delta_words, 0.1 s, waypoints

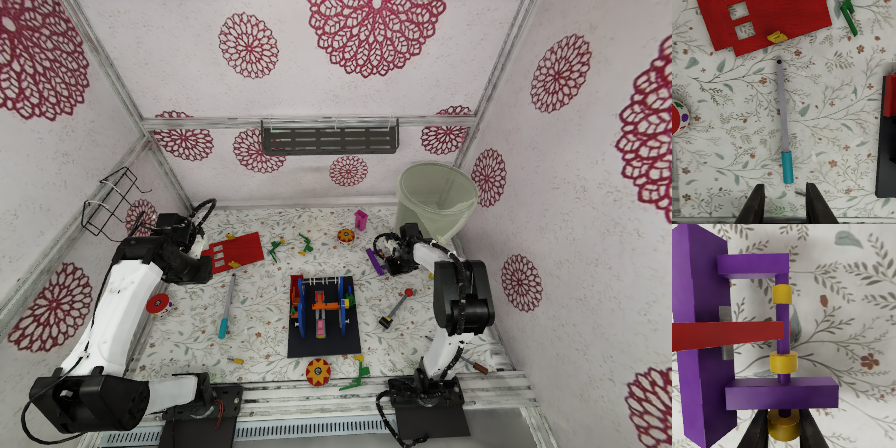R 211 837 504, -18 95 27, 95 9 31, 21. L -363 650 370, 0 95 31, 100 -1 4, 25. Camera 884, 0 76 65, 100 0 0

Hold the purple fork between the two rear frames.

R up 15 away 4 tipaway 1 close 21 L right 1 down 1 near 1 tipaway 0
